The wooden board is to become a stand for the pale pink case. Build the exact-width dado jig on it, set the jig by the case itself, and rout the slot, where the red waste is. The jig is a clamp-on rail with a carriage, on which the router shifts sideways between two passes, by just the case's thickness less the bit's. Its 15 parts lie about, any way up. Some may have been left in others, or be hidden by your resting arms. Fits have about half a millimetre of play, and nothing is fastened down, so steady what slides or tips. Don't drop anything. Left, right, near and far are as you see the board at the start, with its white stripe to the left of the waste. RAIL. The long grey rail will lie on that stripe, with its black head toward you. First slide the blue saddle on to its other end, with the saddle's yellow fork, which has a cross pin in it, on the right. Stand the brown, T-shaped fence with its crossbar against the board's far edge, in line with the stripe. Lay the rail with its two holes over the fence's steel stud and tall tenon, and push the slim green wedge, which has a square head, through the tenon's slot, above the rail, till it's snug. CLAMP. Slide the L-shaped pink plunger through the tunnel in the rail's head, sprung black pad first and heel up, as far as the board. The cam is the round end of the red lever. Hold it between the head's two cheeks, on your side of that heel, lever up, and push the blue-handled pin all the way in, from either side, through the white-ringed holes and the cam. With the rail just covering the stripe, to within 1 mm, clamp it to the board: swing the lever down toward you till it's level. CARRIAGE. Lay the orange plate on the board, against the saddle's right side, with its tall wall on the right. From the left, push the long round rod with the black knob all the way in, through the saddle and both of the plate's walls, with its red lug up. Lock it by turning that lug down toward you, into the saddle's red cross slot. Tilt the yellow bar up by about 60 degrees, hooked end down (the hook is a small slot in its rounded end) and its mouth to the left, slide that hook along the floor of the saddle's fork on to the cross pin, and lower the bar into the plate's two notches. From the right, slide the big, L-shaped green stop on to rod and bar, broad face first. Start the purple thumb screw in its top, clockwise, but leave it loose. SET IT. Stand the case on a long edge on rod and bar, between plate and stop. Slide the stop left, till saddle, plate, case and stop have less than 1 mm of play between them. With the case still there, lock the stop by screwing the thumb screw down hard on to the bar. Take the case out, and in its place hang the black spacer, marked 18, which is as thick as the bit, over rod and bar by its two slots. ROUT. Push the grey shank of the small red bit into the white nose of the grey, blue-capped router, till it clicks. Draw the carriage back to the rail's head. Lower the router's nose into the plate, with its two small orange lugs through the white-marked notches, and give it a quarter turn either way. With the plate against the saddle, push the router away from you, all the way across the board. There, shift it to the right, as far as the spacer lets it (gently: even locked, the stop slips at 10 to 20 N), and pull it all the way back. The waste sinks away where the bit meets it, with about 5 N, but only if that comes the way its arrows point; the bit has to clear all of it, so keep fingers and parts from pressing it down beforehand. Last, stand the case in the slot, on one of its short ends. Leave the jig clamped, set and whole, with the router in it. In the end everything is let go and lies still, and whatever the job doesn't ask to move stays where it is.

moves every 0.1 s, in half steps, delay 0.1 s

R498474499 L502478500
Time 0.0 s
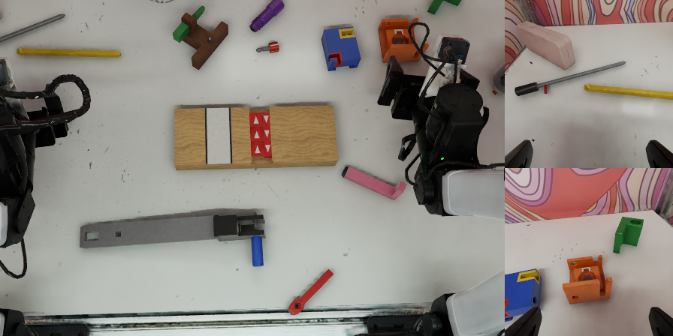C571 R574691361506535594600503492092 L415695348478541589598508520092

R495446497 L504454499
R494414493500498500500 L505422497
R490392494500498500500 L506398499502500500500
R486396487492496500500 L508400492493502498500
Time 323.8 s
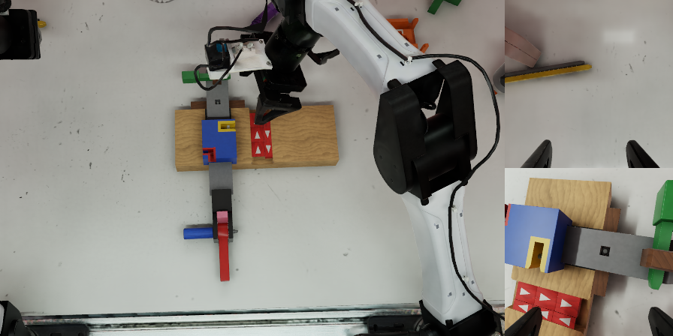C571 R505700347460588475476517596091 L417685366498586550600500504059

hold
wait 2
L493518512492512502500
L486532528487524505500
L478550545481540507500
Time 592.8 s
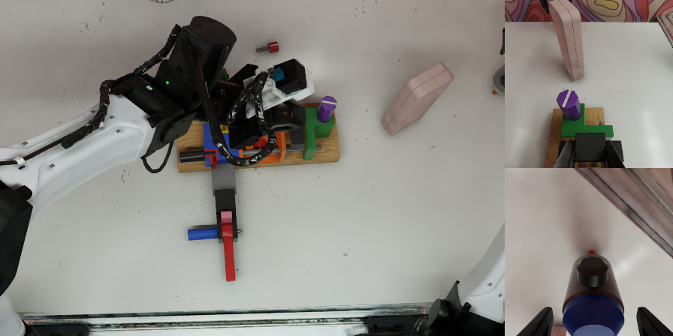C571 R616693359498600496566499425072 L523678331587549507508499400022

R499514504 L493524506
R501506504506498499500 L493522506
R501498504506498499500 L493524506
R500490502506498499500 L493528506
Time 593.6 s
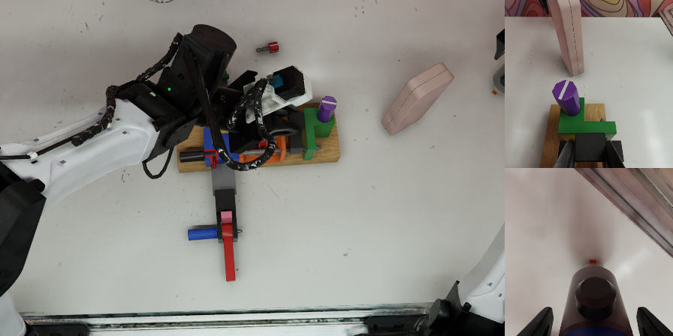C571 R616698360498600497566499425072 L523682331587549507508499400022

R500482500 L493512504
R500482502 L493512504
R500488502 L491512504
L491512504
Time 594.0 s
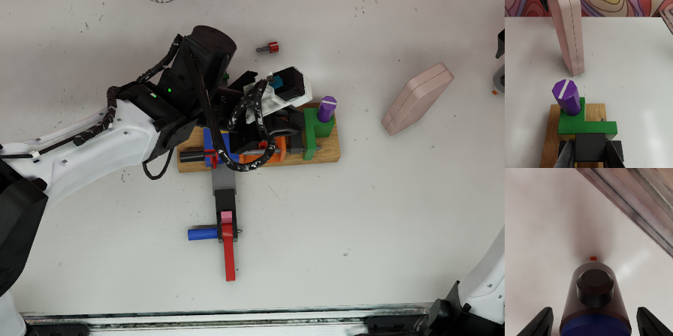C571 R616696359498600499566500425072 L523683331587549507508499400022

L493510504
L495506505
L499502502
hold
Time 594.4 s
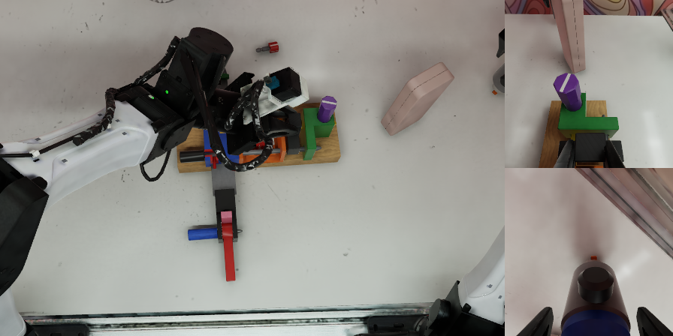C571 R616696360498600499567500426072 L522684331587549508509499400022

hold
hold
R500502500500502500460 L500506502
R500502500500502500460 L502510501
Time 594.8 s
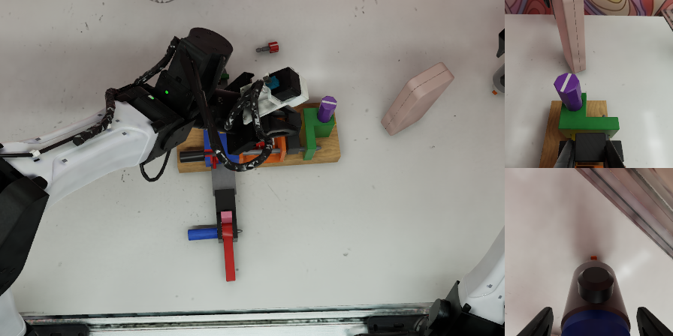C571 R616696360498600499567500426063 L522684331587549508510499400022

R500502500500502500460 L505514503
R500502500500502500460 L506516501500502500490
R500502500498502500460 L506514501
R500502500500500500460 L508514500
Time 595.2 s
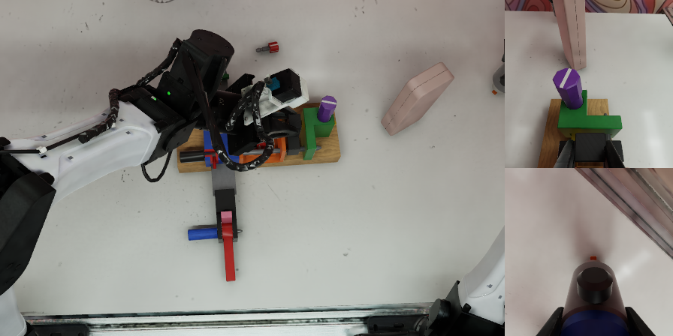C571 R616696360498600499567500426049 L523686332587549508510498400022

L506512501
L508514500
L508514500
L508512500
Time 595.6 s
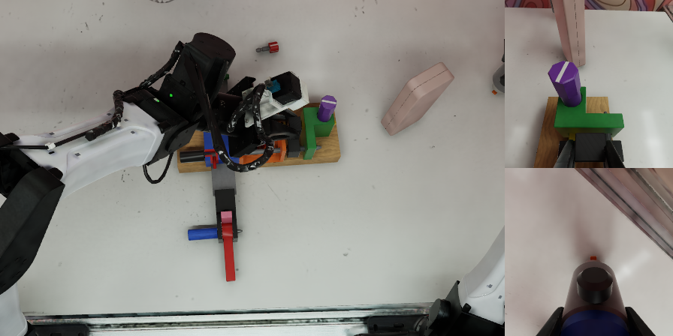C571 R616696360498600499567500426049 L523689332587549507509497400022

L508508500
L506506501
L504506501
L504506499
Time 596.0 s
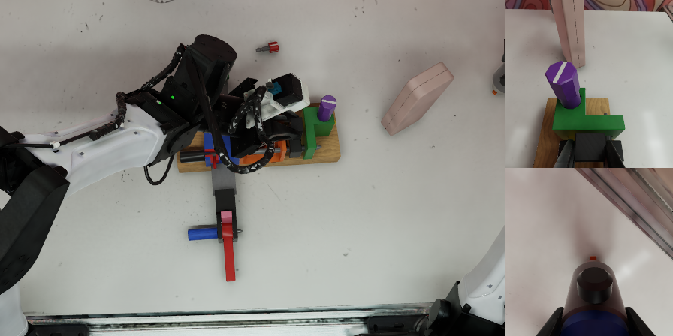C571 R616696360498600499567500426049 L524689332587548507509498400022

L502506500
L502504500
L500504500
L500504500
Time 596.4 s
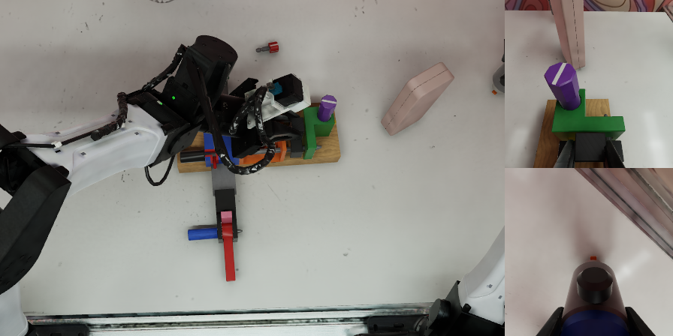C571 R616696360498600499567500426049 L524689332588548507509498400022

L500504500
L500504500
L498504500
L498504500
L498504500
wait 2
L500504500499500502514
L500504500499500502513
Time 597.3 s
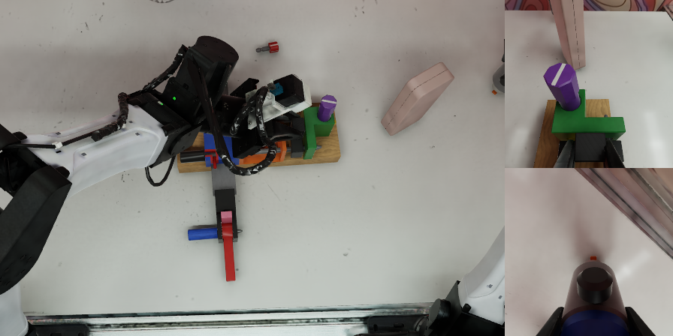C571 R616696360498600499567500426049 L524689332587548507509499400022

L500504498499500502512
L499504496
L499502496
L499504496
L486492495
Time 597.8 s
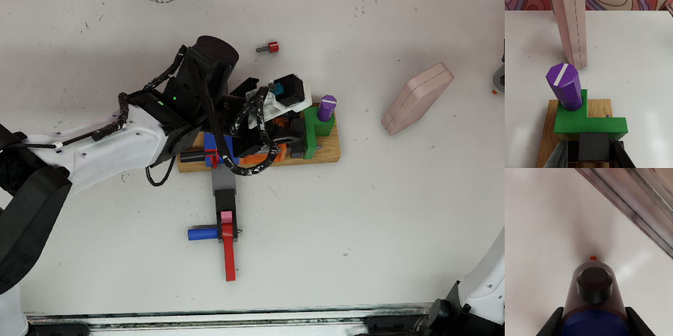C571 R616696360498600499567500426049 L524689332587548508509499400034

L476482496
L461468493
L449456492
L450460498498502507500
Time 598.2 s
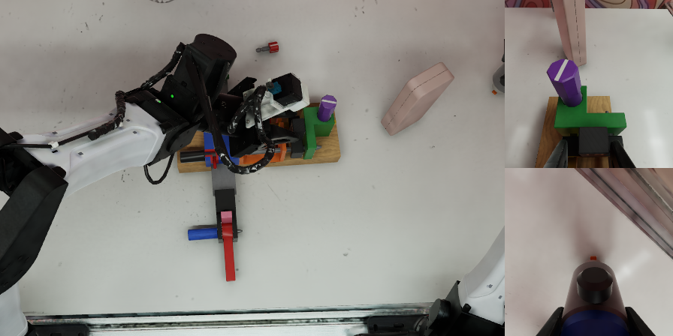C571 R616696360498600499567500426049 L522689332586550507509498400034

L461466501498504509500
L471472507499508515500
L477470514500508516500
L473478523497512523467
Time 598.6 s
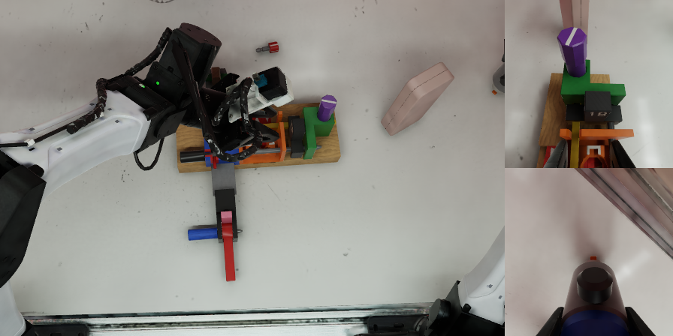C571 R616696360498600499567500426049 L515689333581558505510494401034

L463498526491512531467
L454514522485516539486
L450520514481518540500
L459510502482516529500
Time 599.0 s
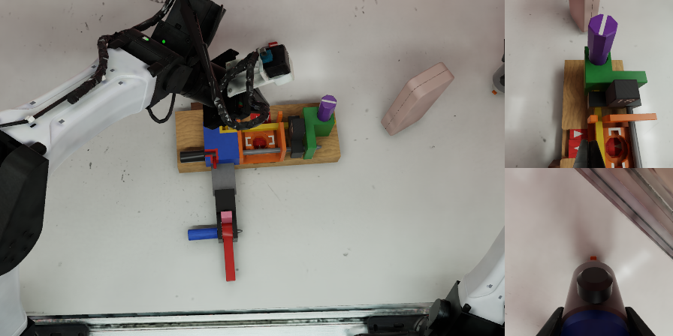C571 R616696360498600499567500426049 L512689339573568500507492401000

L462506495483516525500
L465502490484516520500
L473494498487514515500
L475494500488512511500
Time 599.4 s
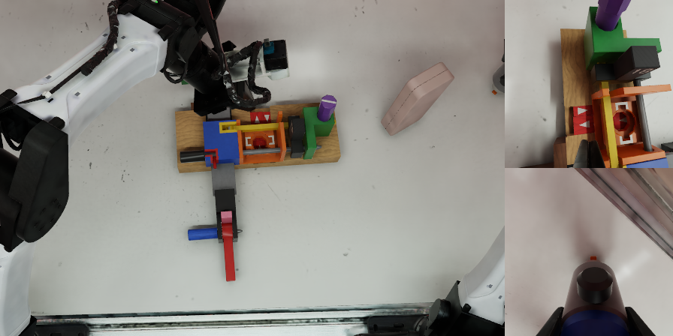C571 R616696360498600499567500426049 L507693341559580488501484401000

L477492499488512509500
L480490501490512509500
L482490500489510507500
L483488498489510507500
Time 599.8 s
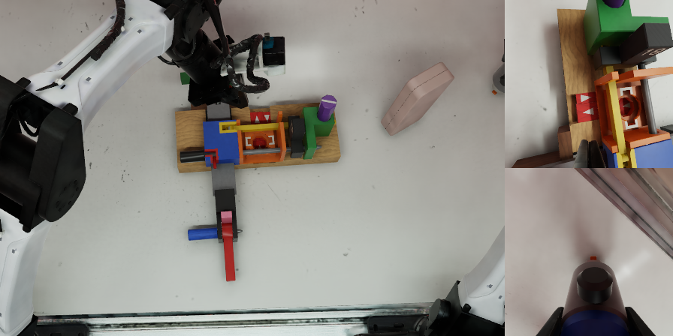C571 R616696360498600499567500426049 L504695343553583481498479402000

L486486495492506502500
L492484494496504499500
L496482493
L499482496
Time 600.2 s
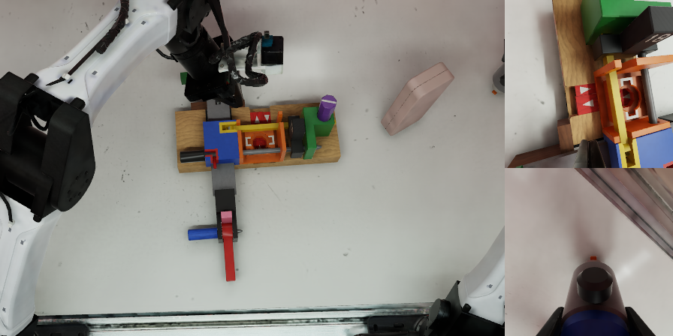C571 R616696360498600499567500426049 L502695343549584476495475403000

L502482500
L502482501
L502482501
L504482501
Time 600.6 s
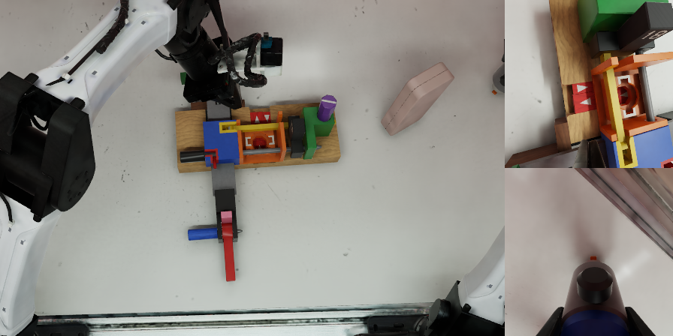C571 R616696360498600499567500426049 L502695343548584475495474403000

L504482501
L506482501
L506484501
L504486501
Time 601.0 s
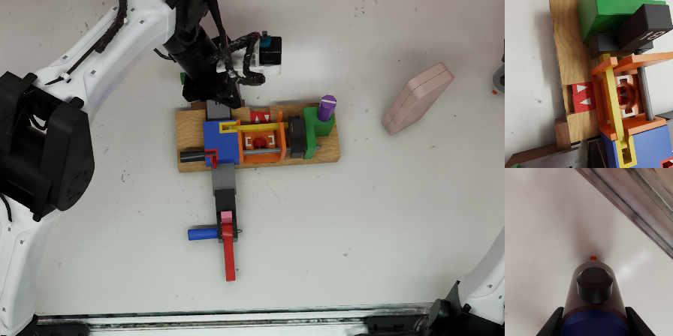C571 R616696360498600499567500426049 L502695343549583475495474404000

L502488501
L502488501
L500490502
L500490502
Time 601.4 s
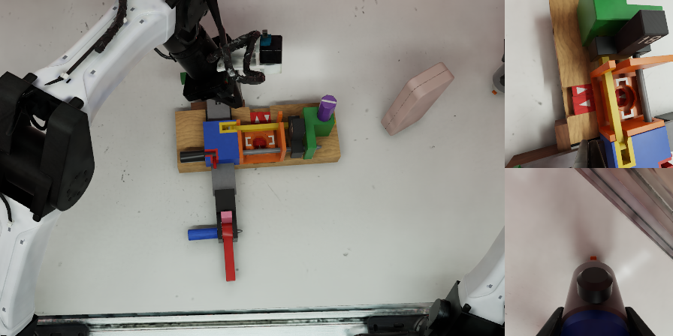C571 R616696360498600499567500426049 L502694343550583475495474404000

L500492500
L500496500
hold
hold
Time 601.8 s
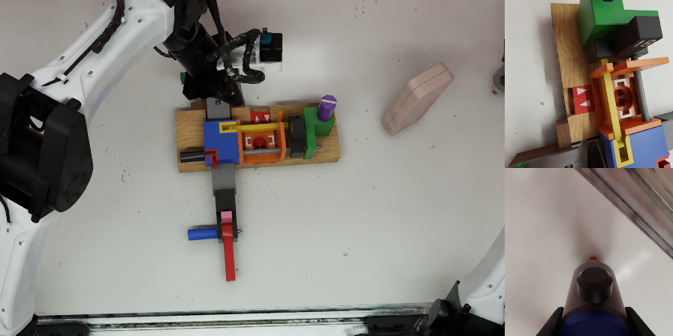C571 R616696360498600499567500426049 L502693343551583476494475403000

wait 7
L500516492
L502528485
L501538479
L505538480
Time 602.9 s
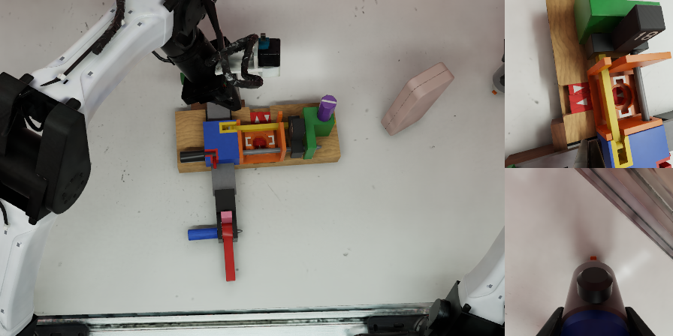C571 R616696360498600499567500426049 L501696341550583474495473404000

L507528480500500500500
L512516474
L512506466498500499500
L510500458
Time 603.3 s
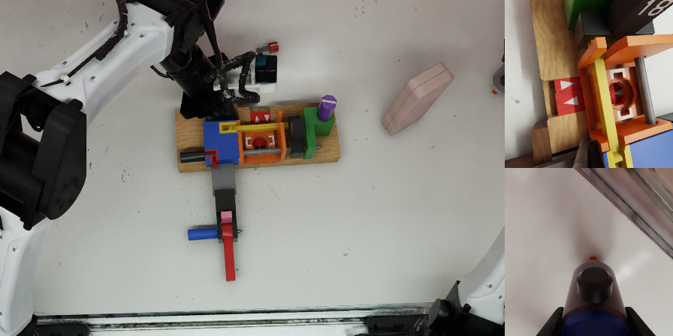C571 R616696360498600499567500426049 L501701338550583474495473404000

L511500452494500501500
L510502448492500502500
L510504450492500502500
L509504461492500502500
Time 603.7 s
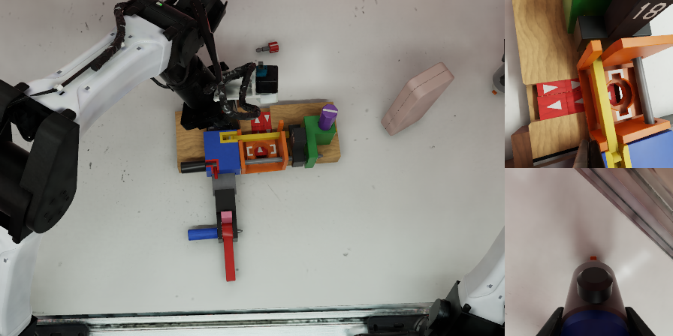C571 R616696360498600499567500426049 L501700334551583476495475403000

L508504465492500502500
L506504468492500502500
L505504464492500502500
L506506457491502504500
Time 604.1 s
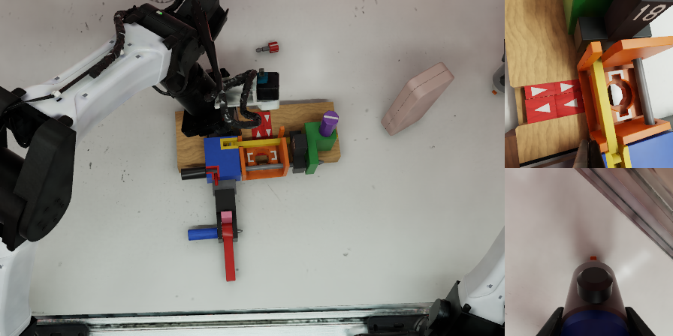C571 R616696360498600499567500426049 L502700331551582476495475403000

L506506457491502504500
L505506464491502504500
L503506470491500504500
L503506477493500504500
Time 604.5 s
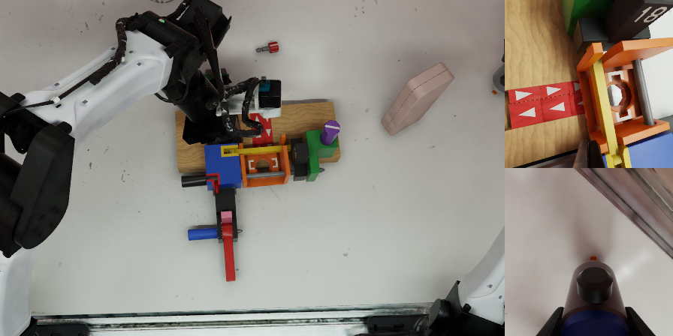C571 R616696360498600499567500426049 L502700329551582475494475403000

L501506479493500504500
L501506479493500504500
L501506479493500504500
L501506479493500504500
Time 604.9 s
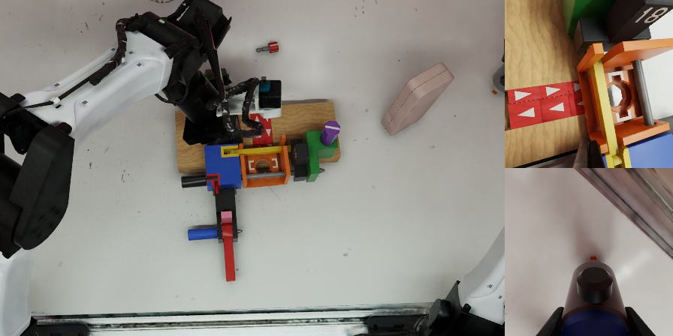C571 R616696360498600499567500426049 L502700328551582475495474403000

L502504483494502501500
L499502486494500501500
L499502486494502501500
L499502486494502501500
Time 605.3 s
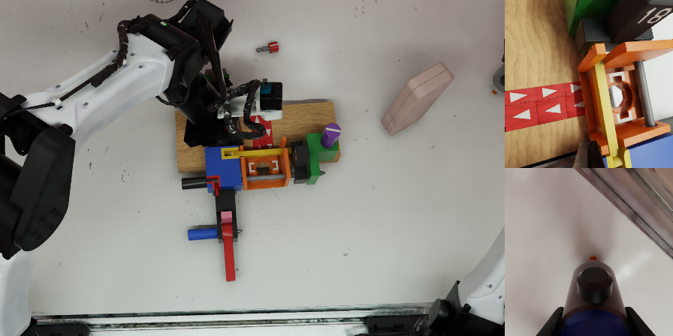C571 R616696360498600499567500426049 L503700328551583475495474404000

L499502486494502501500
L499502488494502501500
L499502488494502501500
L499502488494502501500
L499502488
L498502490
L499502494
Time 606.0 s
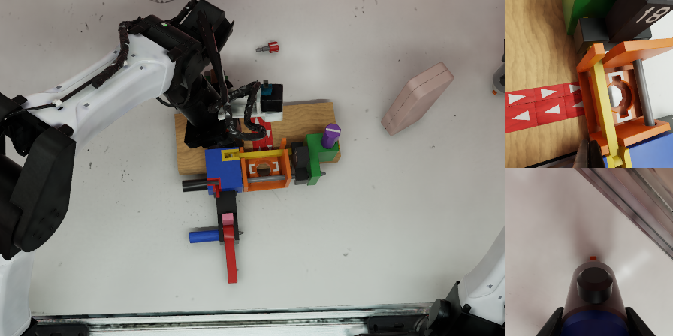C571 R616696360498600499567500426049 L503700327550583474495473404000

L499502496
hold
hold
L499502502
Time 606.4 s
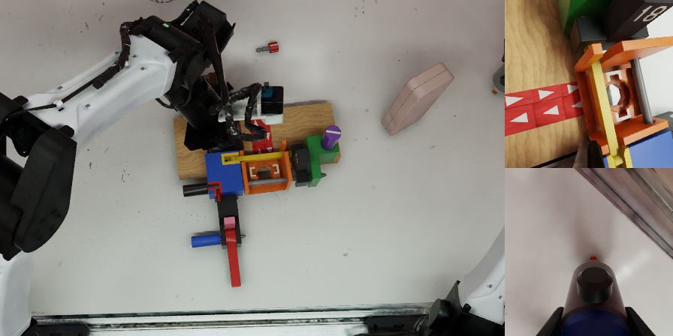C571 R616696360498600499567500426049 L503700326550582473495472404000

L499502504
L499502506
L499502506
L499502506
L501502504
L498494515
L494484524502498500500
L494470532502498500525
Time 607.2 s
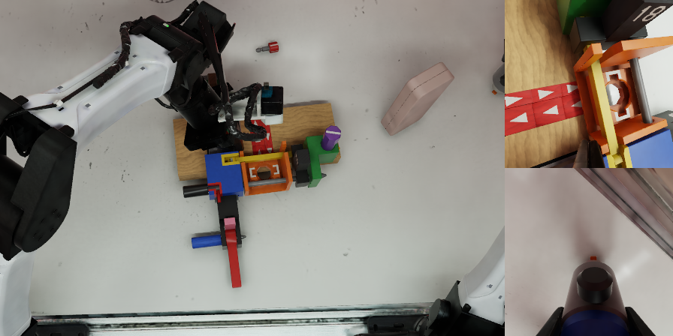C571 R616696360498600499567500426049 L503700325549582472495470405000

L495460540504498499525
L494442567509496494518
L489428589512494489500
L485440633525488477500
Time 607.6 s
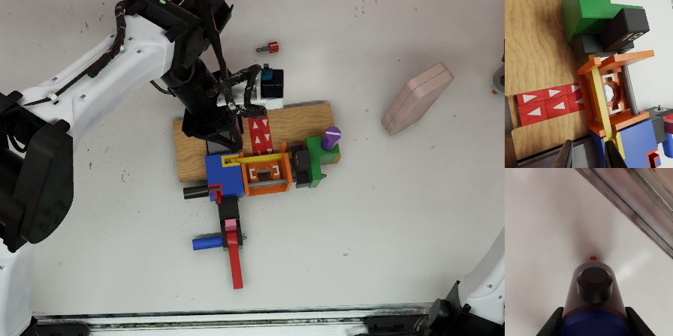C571 R616696360498600499567500426049 L503692329551580469494467406025

L475458665533482467500
L474492679540480461500
L484514687545482458500
L503540687554484458500
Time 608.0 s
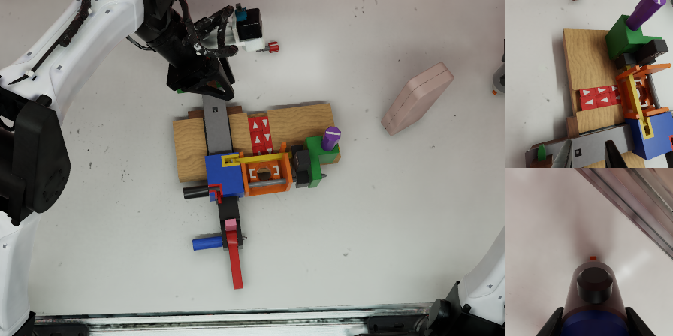C571 R616696360498600499567500426049 L498686347564573478500472404025

L515552686558486459500
L534566656554490468500
L547576633548494476500
L540544603541494484500
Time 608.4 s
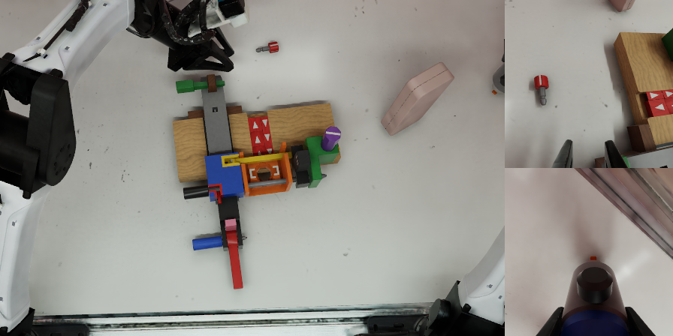C571 R616696360498600499567500426049 L500699364576564490502482402025

L523508585538494489500
L513476569535494491500
L508466566533494492500
L505468563532492494500
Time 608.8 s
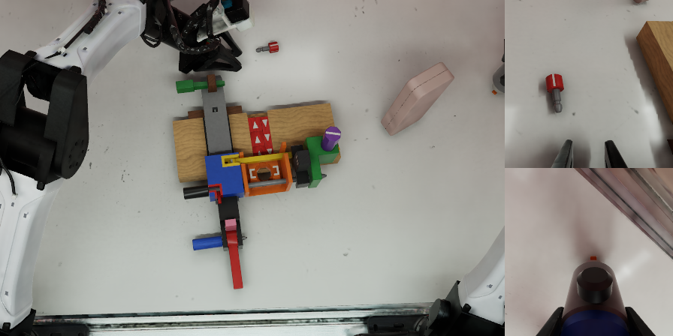C571 R616696360498600499567500426049 L503706369579561492501486401025

L504472559530492495500
L503478553526494496500
L502482543522494499500
L502484534518496500500
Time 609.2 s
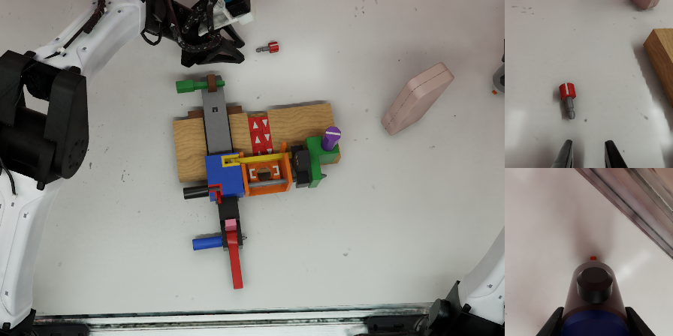C571 R616696360498600499567500426049 L504704372580560496502492400025

L499494523513496501500
L499496515508498500500
L498496509
L499496502
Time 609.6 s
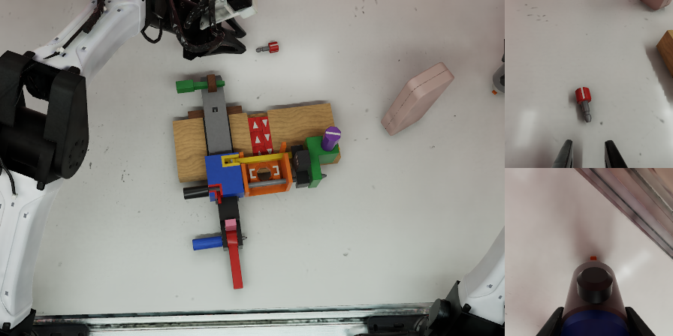C571 R616696360498600499567500426049 L504703376580560501503498400025

hold
hold
hold
hold
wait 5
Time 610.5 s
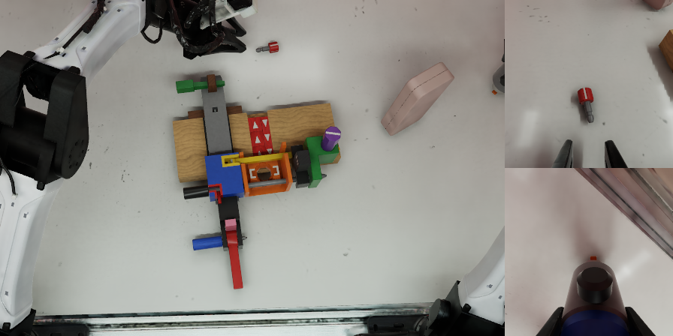C571 R616696360498600499567500426049 L504703376580560502503499400025

hold
L500496500
L500494500
L511504501500498500500
L521514503500496500500
L532520504
L536526505
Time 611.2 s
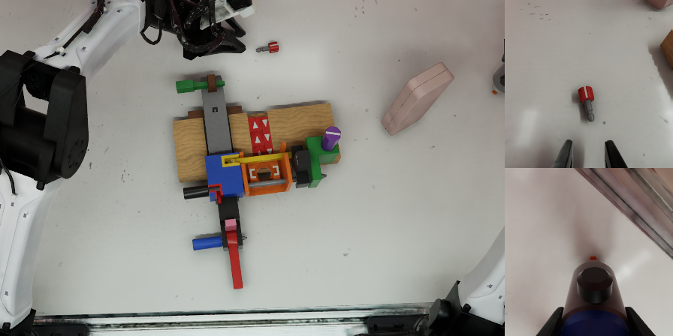C571 R616696360498600499567500426049 L504703376580560503505498400025

L536530504502496500500
L536534504
L530540503
L524542504
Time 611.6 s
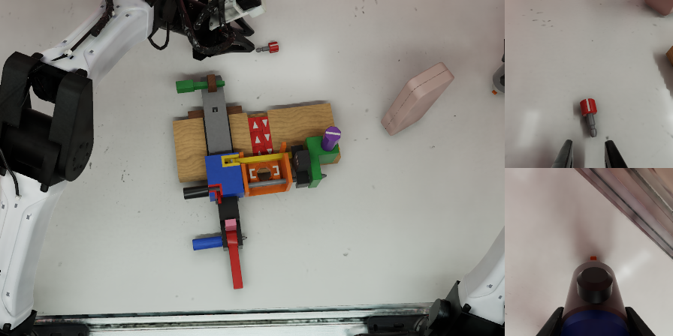C571 R616696360498600499567500426049 L508703377581559505506500400025

L521546503
L523552503
L523554501
L519554502
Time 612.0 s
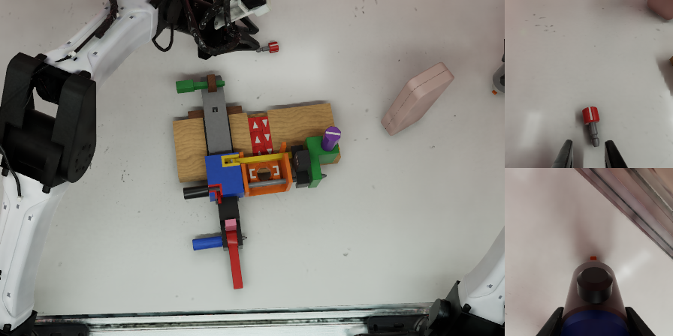C571 R616696360498600499567500426049 L510703377581558506507500400025

L515550502
L512544505
L512540505
L512540505
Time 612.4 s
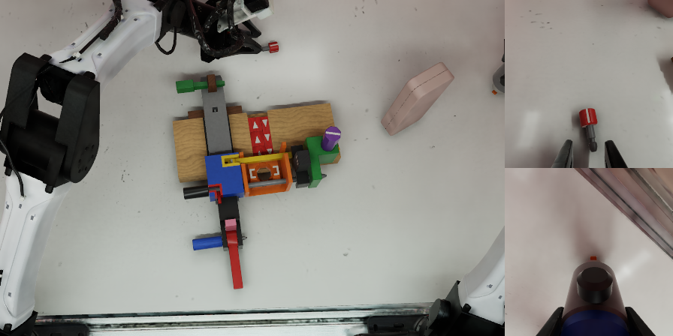C571 R616696360498600499567500426049 L511705377581559505507500400025

L509538502
L506528499
L502510500
hold
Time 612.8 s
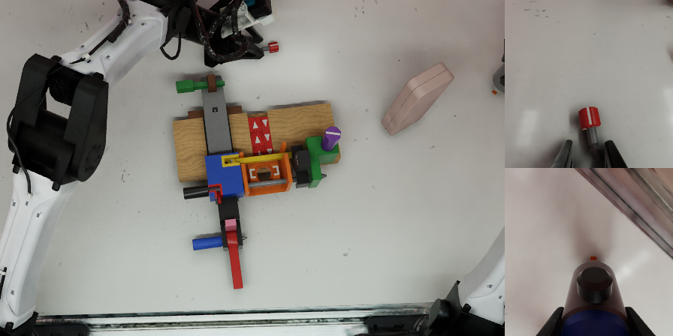C571 R616696360498600499567500426049 L512710377580560505507499400025

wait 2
L505498497
L511498493
L509498494
L507498494
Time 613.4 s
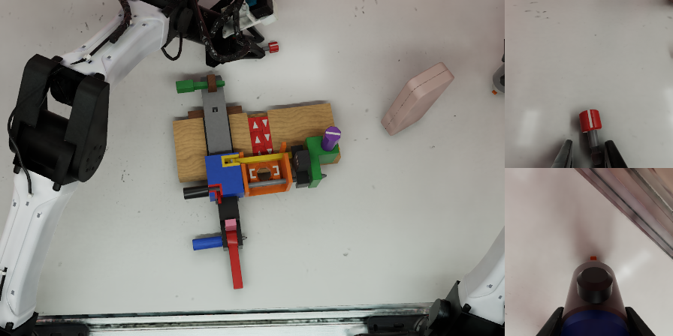C571 R616696360498600499567500426049 L513710377580560505507499400025

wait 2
L496500499
L496500499
L495500497
L497500497
L497500497
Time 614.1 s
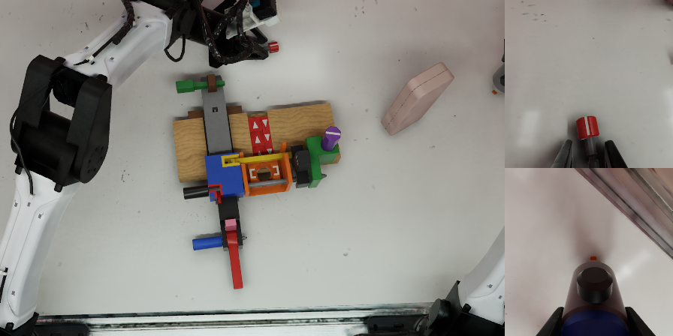C571 R616696360498600499567500426049 L514710377580560505507499400025

L499498496
L499498496
L497500497
L497498497
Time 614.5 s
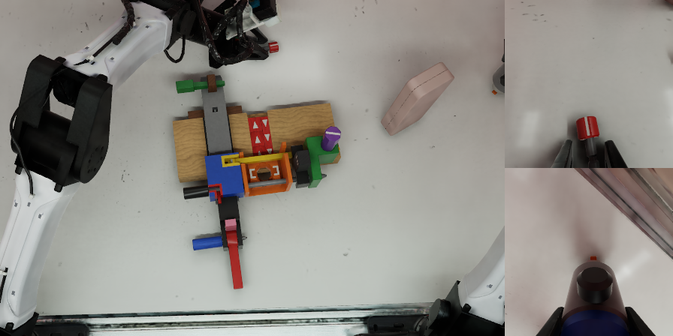C571 R616696360498600499567500426049 L514710377580559505507500400025

L497500497499500502495
L499498496499500502495
L497498497499500502490
L497500497498500500490
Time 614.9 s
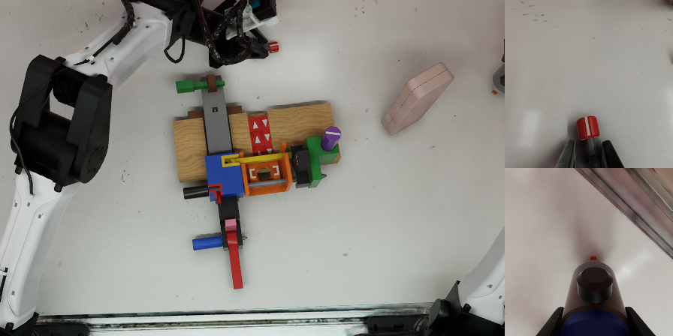C571 R616696360498600499567500426049 L514710377580559505507500400019

L497500497498500500492
L499498496498500500494
L500498498498500500495
L500500498500500500495
